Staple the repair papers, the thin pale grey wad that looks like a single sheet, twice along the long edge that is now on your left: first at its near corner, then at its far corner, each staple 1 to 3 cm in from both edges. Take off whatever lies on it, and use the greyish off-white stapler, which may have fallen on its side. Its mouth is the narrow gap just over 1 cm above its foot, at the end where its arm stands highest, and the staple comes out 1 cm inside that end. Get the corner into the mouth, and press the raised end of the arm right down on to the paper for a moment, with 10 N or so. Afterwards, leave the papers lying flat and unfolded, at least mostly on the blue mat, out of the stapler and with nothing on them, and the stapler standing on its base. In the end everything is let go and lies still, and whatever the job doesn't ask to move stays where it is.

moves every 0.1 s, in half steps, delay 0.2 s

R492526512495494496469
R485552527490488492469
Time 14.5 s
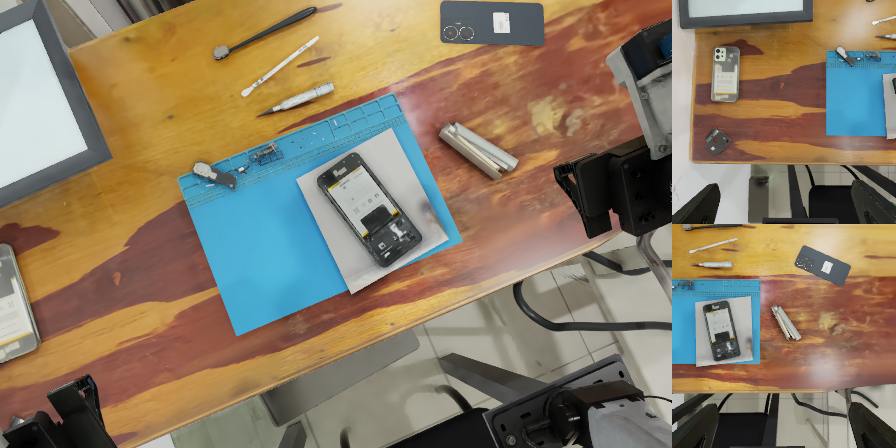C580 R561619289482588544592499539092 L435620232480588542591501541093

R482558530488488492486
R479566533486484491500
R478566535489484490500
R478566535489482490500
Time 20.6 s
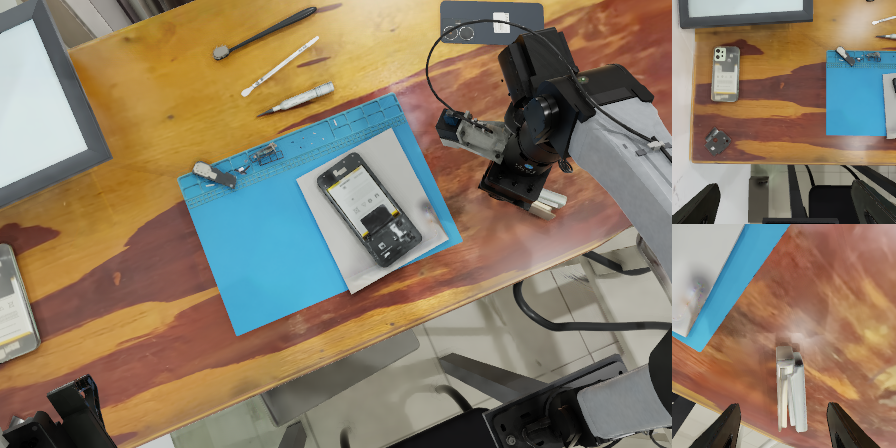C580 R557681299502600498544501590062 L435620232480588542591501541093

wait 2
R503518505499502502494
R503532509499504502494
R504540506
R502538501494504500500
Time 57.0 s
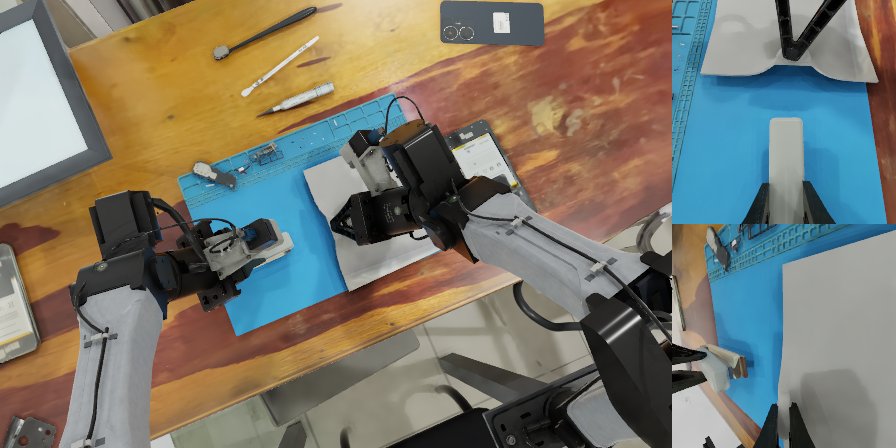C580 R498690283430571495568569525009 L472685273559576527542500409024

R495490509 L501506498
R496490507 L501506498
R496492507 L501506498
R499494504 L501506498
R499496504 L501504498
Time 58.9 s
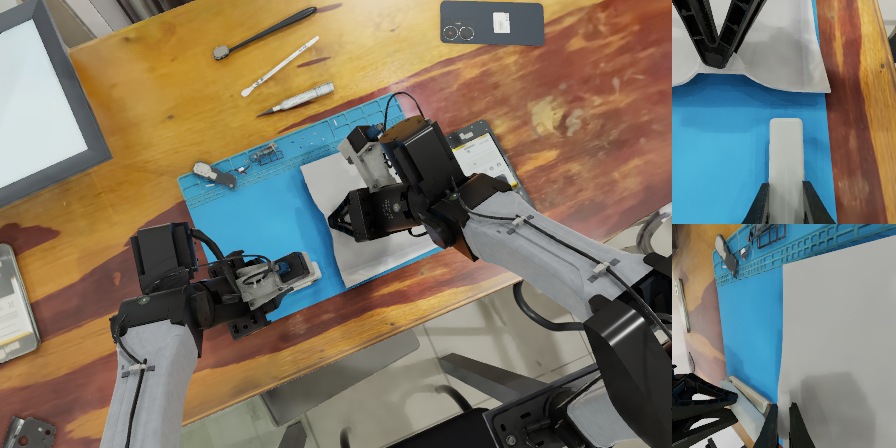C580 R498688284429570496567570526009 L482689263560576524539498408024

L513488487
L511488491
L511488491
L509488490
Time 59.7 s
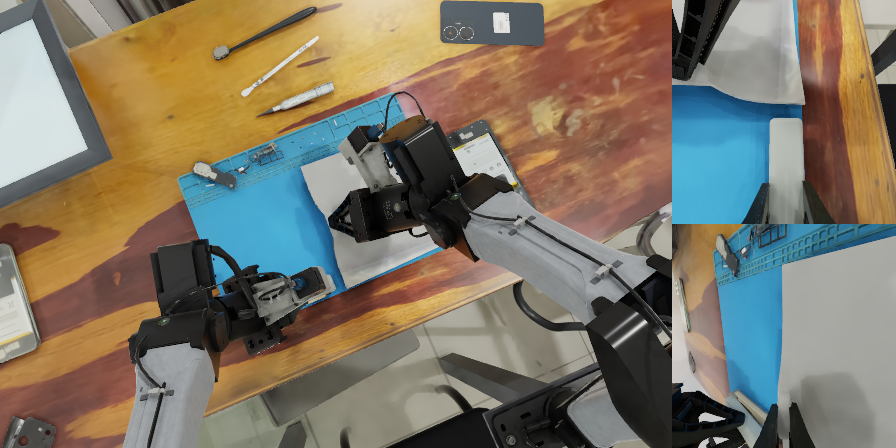C580 R498688284429570496567570526009 L487689259561575524539497408024

L497490503
L495488503
L495488503
L494490504
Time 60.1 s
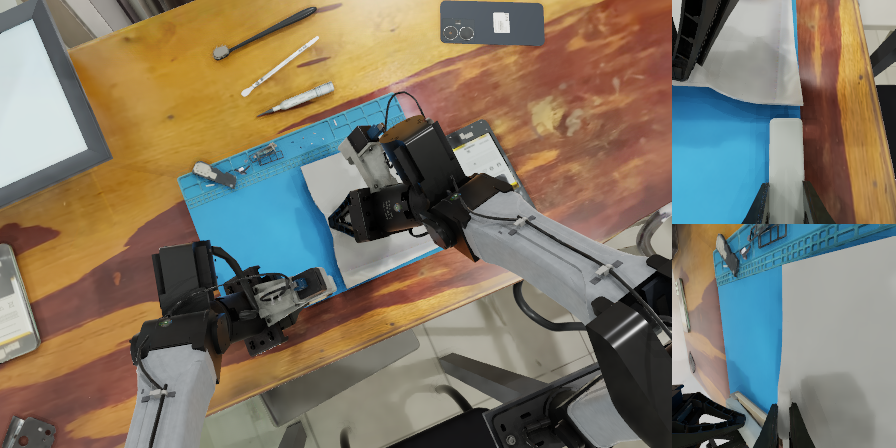C580 R498688284429570496567570526009 L487689258561575524540497408024

L496492505
L496494505
L496494505
L499496504
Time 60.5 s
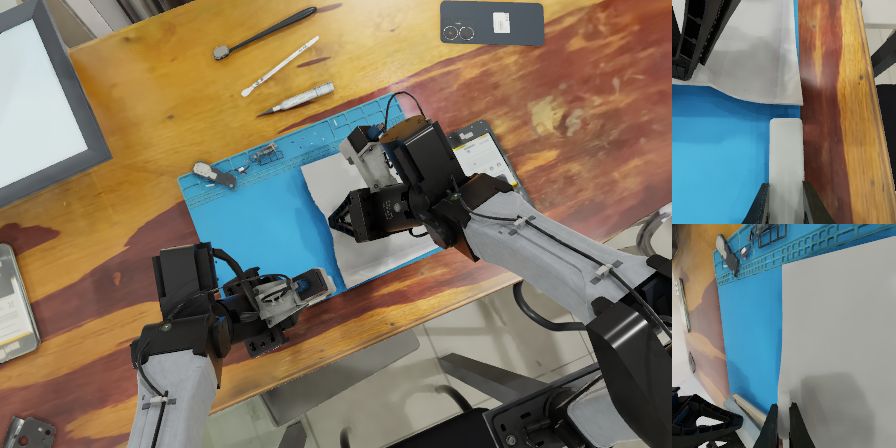C580 R498688284429570496567570526009 L487688258559576525541498409024

L499496504
L499496504
L499496502
L499496502
L501496503
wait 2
L509496505500498500490
L518494510500494500490
L533496515
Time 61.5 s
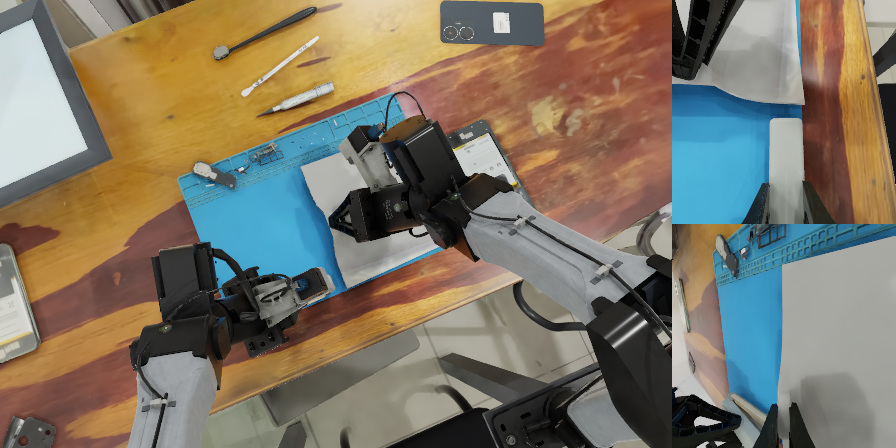C580 R498688284429570496567570526009 L487688258559577526541499409024

L540500513
L532504506494498498490
L525506508494496498490
L522506511
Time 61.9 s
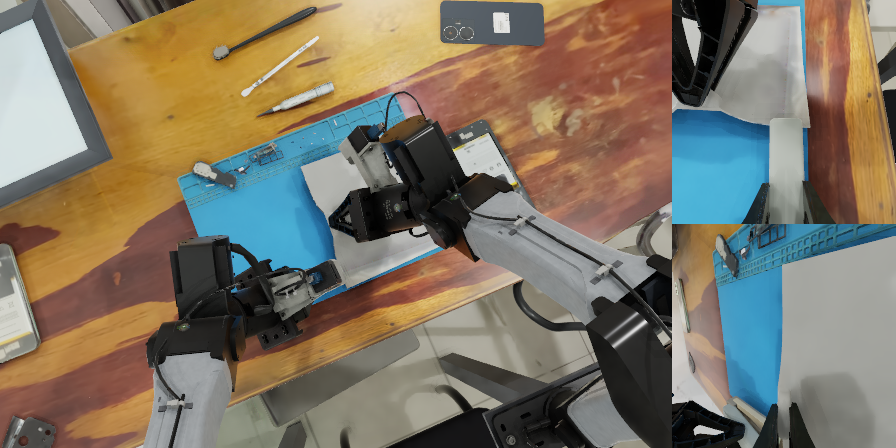C580 R498688284429570496567570526009 L491687261558576528542501409024

L522506511
L520508509
L515508511
L513512511
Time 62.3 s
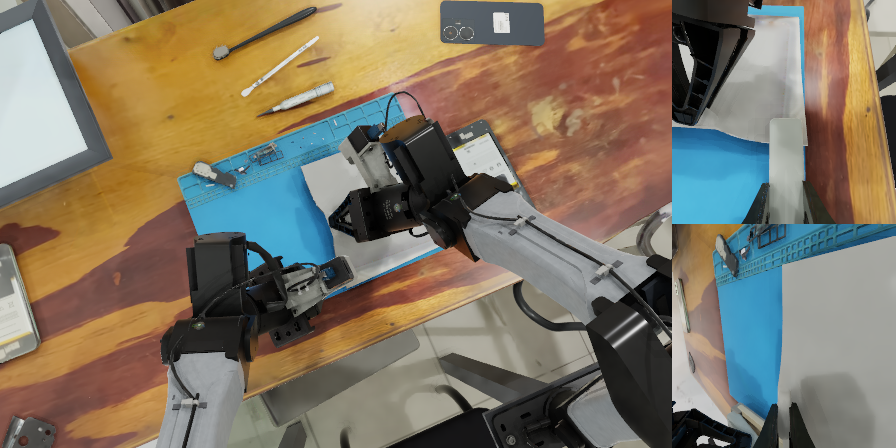C580 R498688284429570496567570526009 L494686262559576528543500410024

L513518513
L513522511
L510524508494500500490
L506524502492500499490
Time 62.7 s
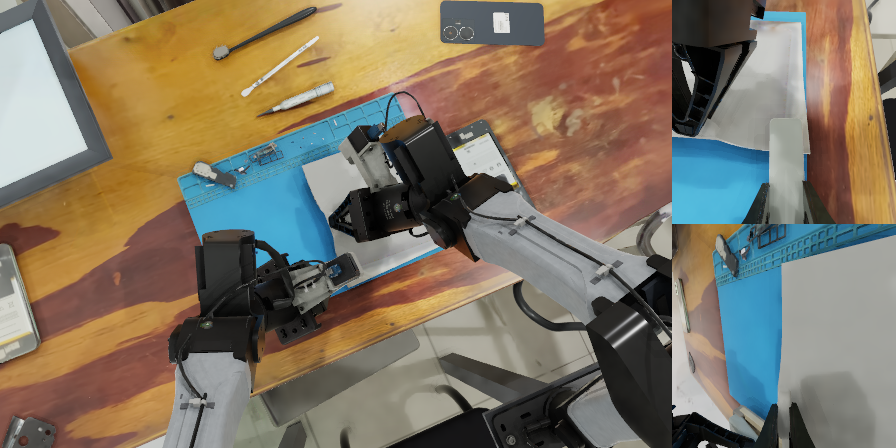C580 R498688284429570496567570526009 L496686263558576530544502410024

L504520501494500500490
L503518503494500500490
L503518503494502500490
L503518503494502500490
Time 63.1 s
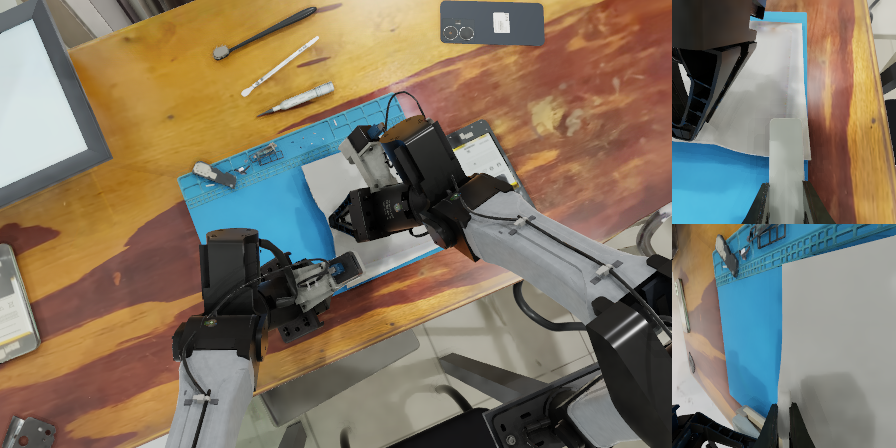C580 R498688284429570496567570525009 L497687264558576529544501410024

L503512503
L503504503
L502504501
L501504498
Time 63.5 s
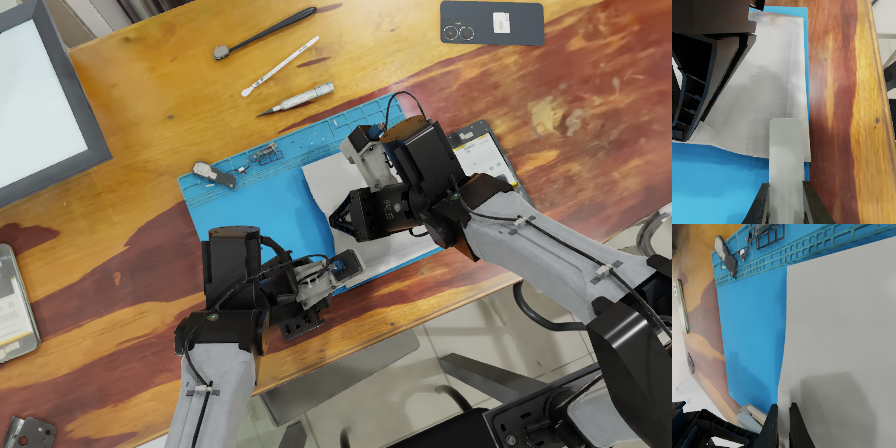C580 R498688284429570496567569525009 L497688264558576528544500410024

L501504498
L501504496
L501504498
L501504496
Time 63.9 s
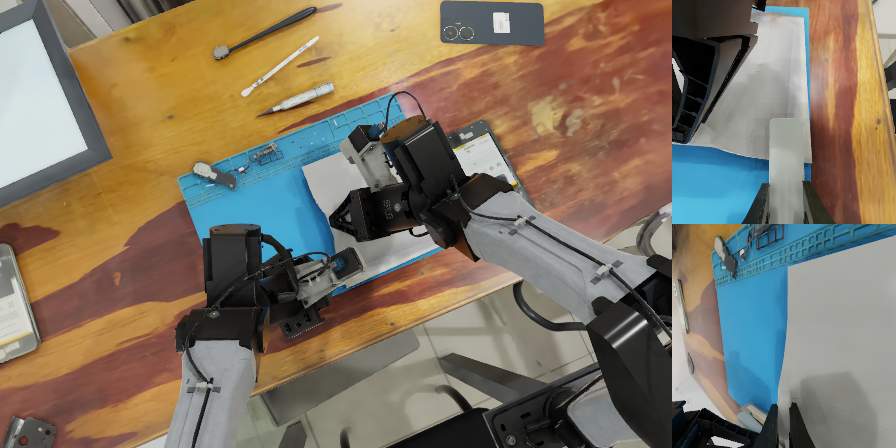C580 R498688284429570496567569525009 L497689264559576527543499410024

L501504498
L501502496
L501502496
L501502496
L501502498
L501502498
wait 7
L495514490494498504490
L490528480489496507490
L485542474484496518490
L481554468477496526490
L481552468479496525490
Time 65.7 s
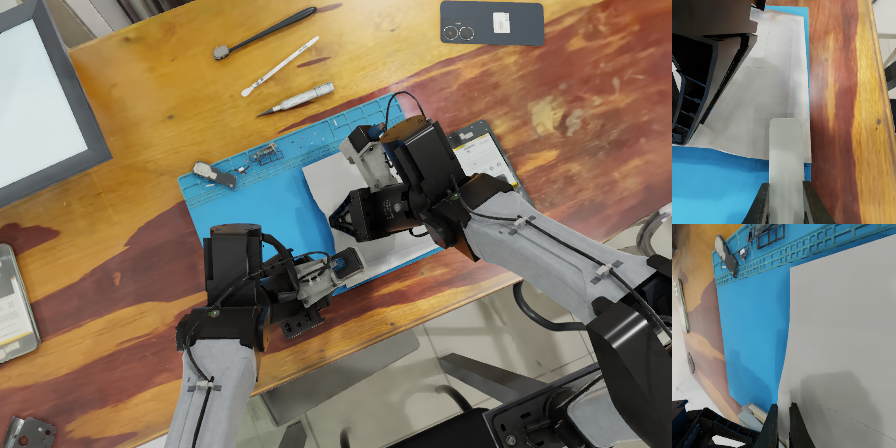C580 R498688284429570496567569525009 L498689264559576527543499410024

L474562464476494528490
L469568458474494529490
L466574455472492533490
R496498501 L465576453472492533490
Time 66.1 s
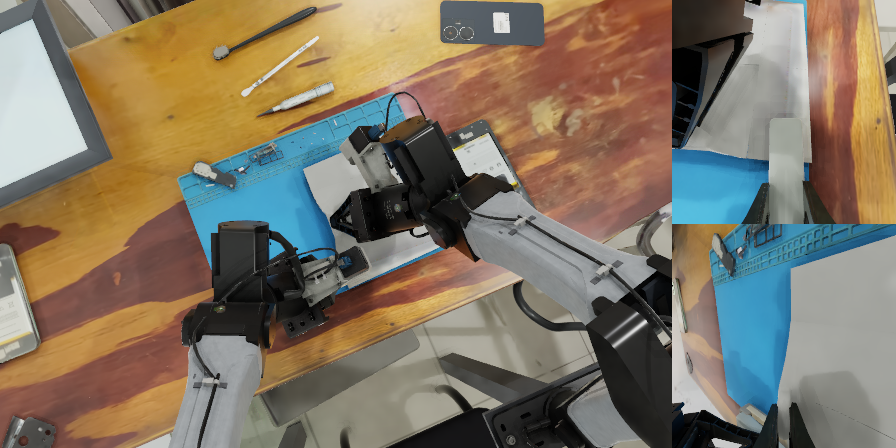C580 R498688284430571496568569526009 L498689264556579525542498409024

R496496499 L462580450472492533490
R494496498 L457584446470492534490
R494496498 L456588441467490536490
R494496498 L454588441468490534490
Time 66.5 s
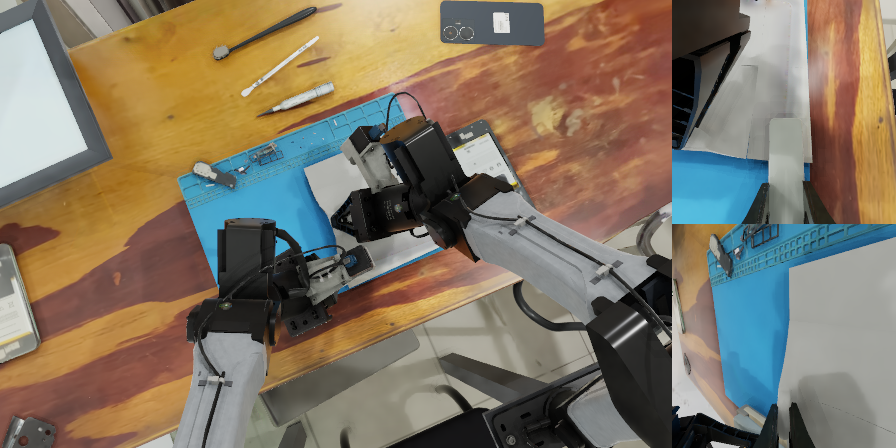C580 R499689284430571496568568526009 L498689264554581524542499409024

R494496498 L452590440468490534490
R494494498 L451592438467490536490
R494496498 L451592438467490536490
R494494498 L451592438467490536490
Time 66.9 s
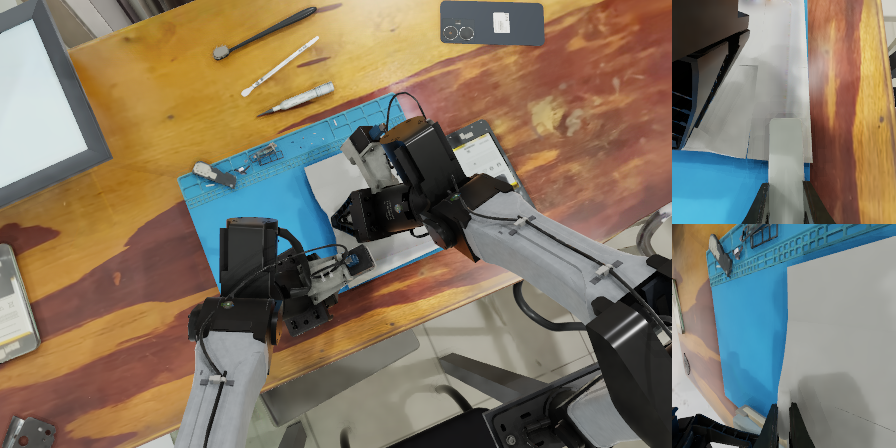C580 R499689284430572497569568526009 L498689264553582524542499409024

R494496498 L451592438468490534490
R496494499 L451592438468490534490
R496496499 L451592438468490534490
R496494499 L451590438468490534490
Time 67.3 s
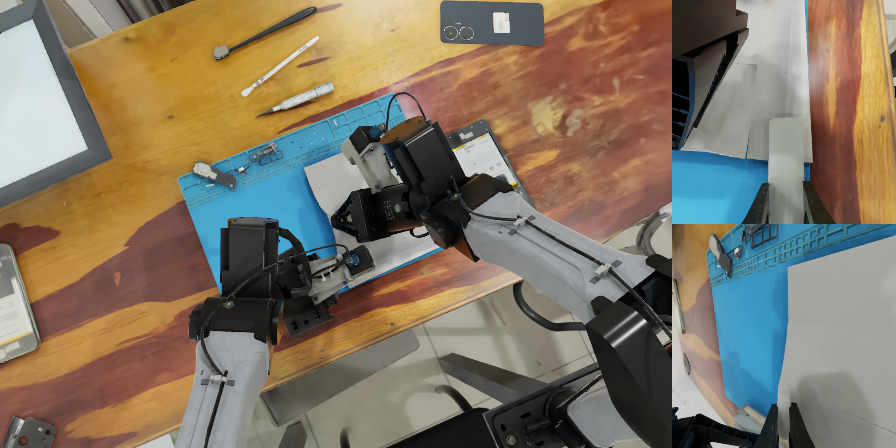C580 R499689284430572496569568526009 L498690264552582523542500409024

R496494499 L451590438468490534490
R496494499 L451590438468490534490
R496496499 L453590438468490534490
R496496499 L453590438468490534490
R498502499 L451590438468490534490
R498510499 L451590438468490534490
R498510499 L453590438468490534490
R498508499 L453590438468490534490
R502506501 L453590438468490534490
R502506501 L453590438468490534490
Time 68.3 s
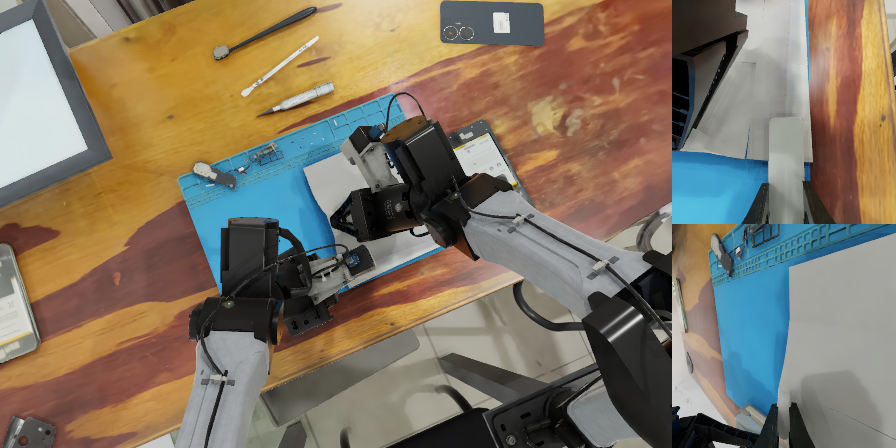C580 R498689284429570495567570525009 L498690264552582523542500409024

R502508501 L459580444472490527490
R502508501 L465570453477490520490
R502508501 L475548467485492508490
R502508501 L485526480495494496490
R502508501 L491504489502496488490
R504510499 L497482495506498481490
R507512498 L474484483504498487490
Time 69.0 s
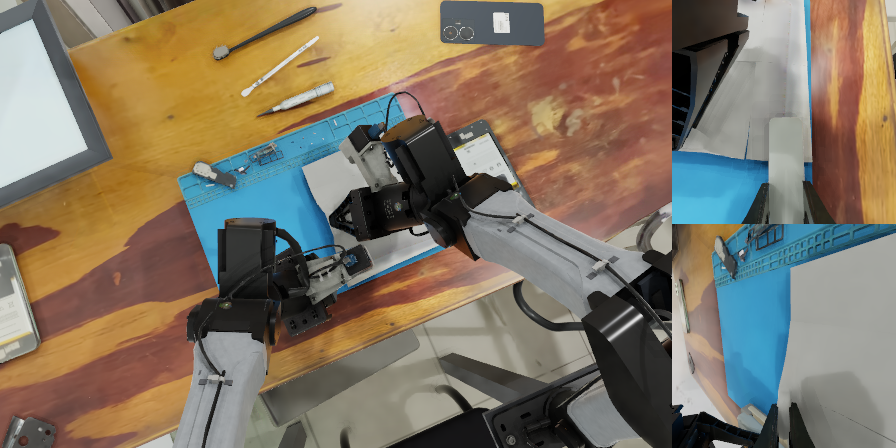C580 R498689285428569496566570526009 L498690265553581525542500409024

R509514499501502492492 L451486471503498491490
R510516501503502491492 L432486463504498495490
R513518506506502489492 L418486462
R513516506506502489492 L422486500508498503490
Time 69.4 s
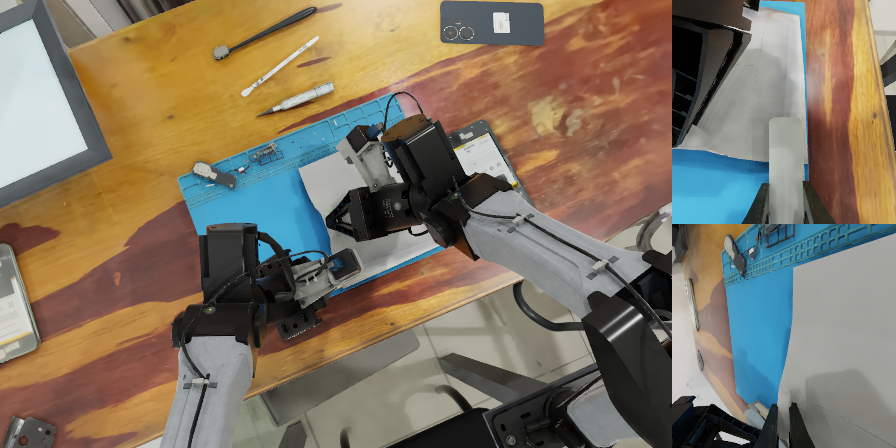C580 R497687284426567494564573524009 L495689263559577525542497409024

R513512506506502489492 L431484538509500503490
R511510506505502491492 L446484554511502504490
R508504509506502494492 L450484574514500502490
R506498508506502494492 L453482579512500502490
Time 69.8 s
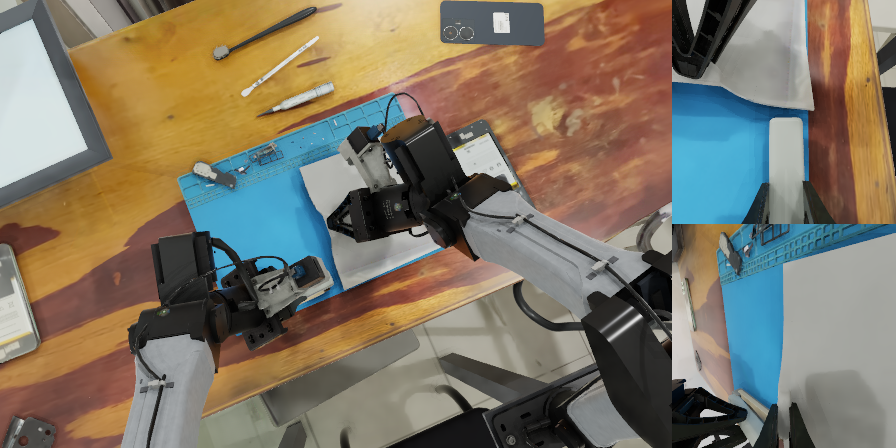C580 R497688284427568494565572524009 L485689261559577523543494410024

R506496506506500496492 L451484585510498501490
R504494508506500496492 L449482591510498501490
R501492509507500498492 L451482585510496501490
R501492511509500499492 L453482579510496501490
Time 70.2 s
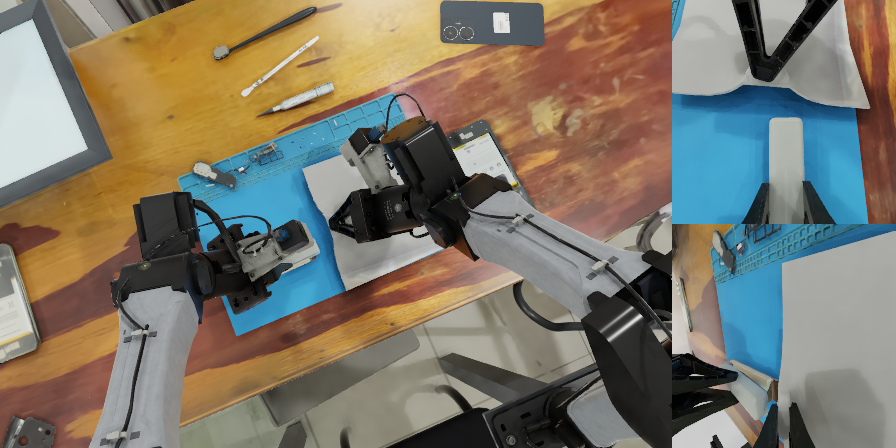C580 R498689283428569494567571523009 L481689273559577523542495409024

R501492511509500499492 L459484560510496501490
R501492511509500499492 L464484553510496501490
R501492511507500498492 L468484546508496501490
R499490510506500500492 L469484544508496501490
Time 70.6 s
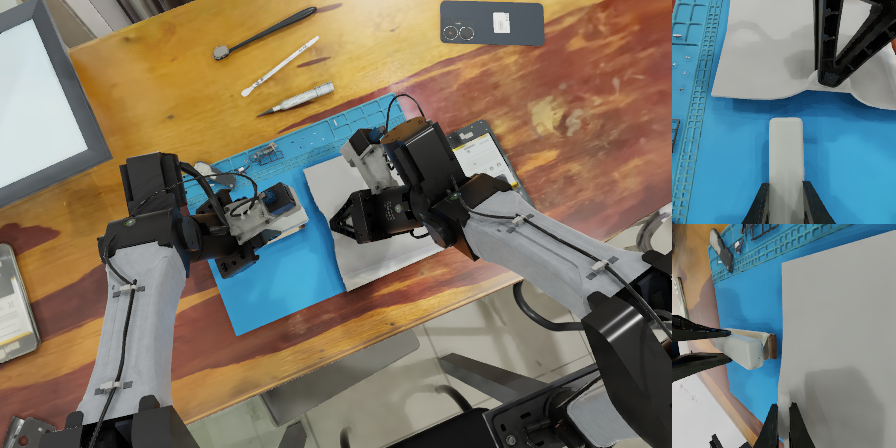C580 R498689283429570494567571523009 L477688283559577523541496409024

R497492508 L470484539508496501490
R499494504 L470484532506496500490
R499496502 L471484530506496500490
L471486530508496501490
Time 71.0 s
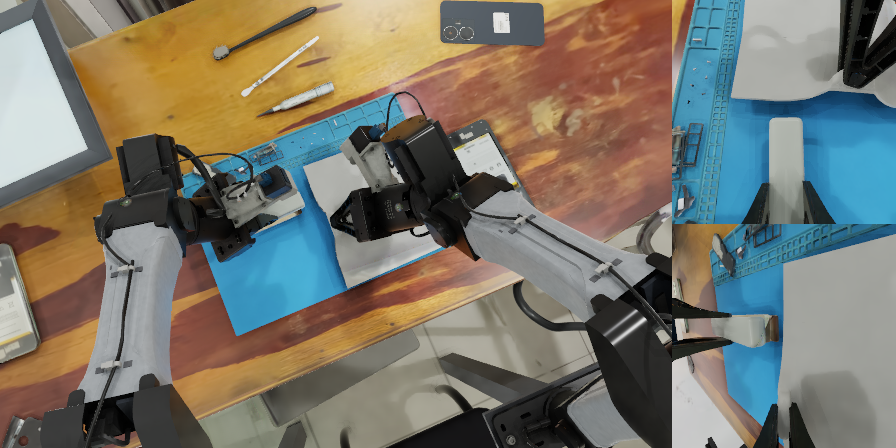C580 R498688284429570495567569525009 L476688288559577523541496409024

L471486530508496501490
L472484527508496501490
L474484521508496501490
L475484517506496500490
